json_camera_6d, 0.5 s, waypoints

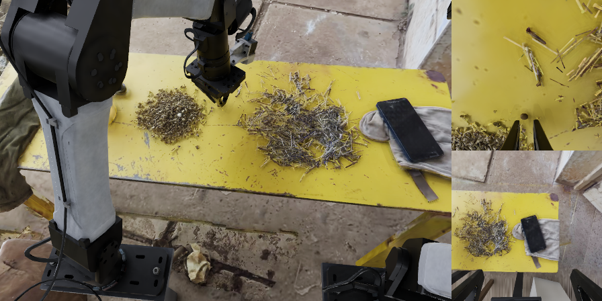R 314 -160 362, 9 3 100, 99 7 -9, 95. L -14 -109 681, 6 49 87, 76 55 -36, 16. Camera 551, -5 -51 -86
{"right": {"position": [0.314, -0.160, 0.362], "rotation": [0.076, -0.997, 0.027, 0.993, 0.074, -0.092], "gripper": 0.095}, "left": {"position": [-0.014, -0.109, 0.681], "rotation": [0.650, -0.679, 0.341, 0.758, 0.547, -0.357], "gripper": 0.016}}

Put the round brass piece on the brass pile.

{"right": {"position": [0.314, -0.160, 0.362], "rotation": [0.076, -0.997, 0.027, 0.993, 0.074, -0.091], "gripper": 0.095}, "left": {"position": [-0.014, -0.102, 0.692], "rotation": [0.650, -0.671, 0.355, 0.758, 0.546, -0.357], "gripper": 0.017}}
